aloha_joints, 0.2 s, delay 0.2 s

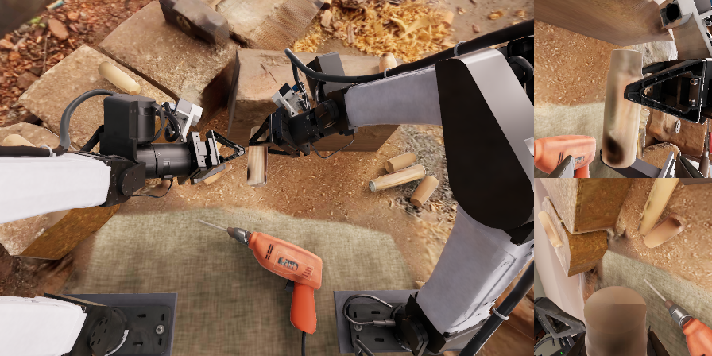R joints 18 119 63 -13 -47 28, 341 -3 238, 0 78 -62, 0 -62 -78, 40. L joints -13 96 31 14 46 -40, 293 58 274, 28 -80 -53, 1 -55 84, 72. Camera 64 -5 768, 36 -2 -93, -1 -100 2
[-0.225, 1.669, 0.543, 0.250, 0.807, -0.695, 0.79, 0.321, 2.079, 1.094, -0.226, -0.826, 0.487, 0.44]

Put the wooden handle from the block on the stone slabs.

[-0.332, 1.809, 0.497, 0.526, 0.759, -0.750, 0.78, 0.321, 2.079, 1.094, -0.224, -0.826, 0.487, 0.26]
